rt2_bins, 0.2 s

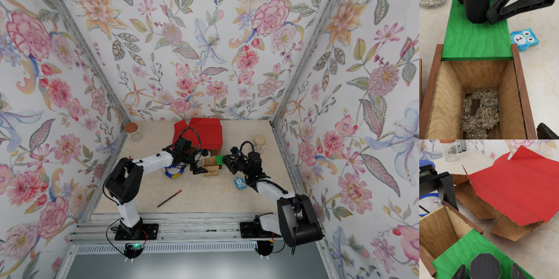R 329 -151 144, 64 69 -33, 73 -69 -1, 40. L 317 -37 102, 0 -82 -58, -100 -3 3, 85. Camera -121 -50 881, 63 -1 -78, -2 -100 0

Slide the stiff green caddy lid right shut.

0 128 128 128 128 127 128 174 128 128 128 129 128 128 61
